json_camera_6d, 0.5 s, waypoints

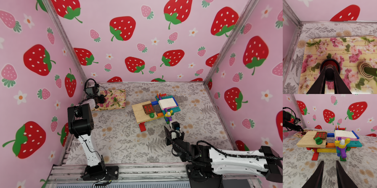R 155 195 730, -30 -55 78, 95 -24 19, 32. L -341 29 1044, -2 -11 99, 100 -2 2, 18. Camera 893, 0 -63 -78
{"right": {"position": [0.155, 0.195, 0.730], "rotation": [-0.084, -0.802, -0.592, 0.951, -0.242, 0.192], "gripper": 0.032}, "left": {"position": [-0.341, 0.029, 1.044], "rotation": [-0.018, -0.993, -0.113, 1.000, -0.021, 0.021], "gripper": 0.018}}

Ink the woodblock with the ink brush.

{"right": {"position": [0.155, 0.195, 0.730], "rotation": [-0.084, -0.801, -0.592, 0.951, -0.242, 0.192], "gripper": 0.032}, "left": {"position": [-0.340, 0.014, 1.022], "rotation": [-0.015, -0.993, -0.113, 1.000, -0.017, 0.018], "gripper": 0.000}}
